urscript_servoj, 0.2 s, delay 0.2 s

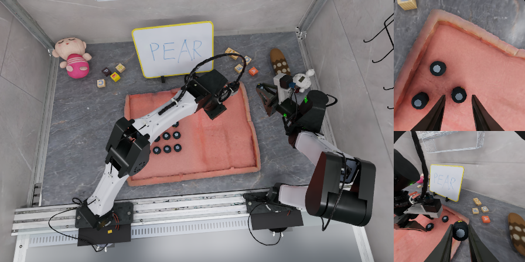R joints -18 84 29 38 -52 -13, 377 -280 160, 80 57 -19, 58 -82 -2, 27. L joints -49 140 121 -49 5 12, 365 -131 46, 18 -35 -92, -88 -47 0, 48. Camera 26 -27 827, 30 -2 -95, -8 -100 0
servoj([-0.3055, 1.4743, 0.5112, 0.6559, -0.8998, -0.2249]) # right
rq_move(180) # right
servoj([-0.8525, 2.4357, 2.1068, -0.8472, 0.0855, 0.2178]) # left
rq_move(125) # left

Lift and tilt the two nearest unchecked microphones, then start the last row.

servoj([-0.3054, 1.4743, 0.5134, 0.6544, -0.8998, -0.2293]) # right
rq_move(208) # right
servoj([-0.8525, 2.4456, 2.0356, -0.7700, 0.0869, 0.2193]) # left
rq_move(123) # left
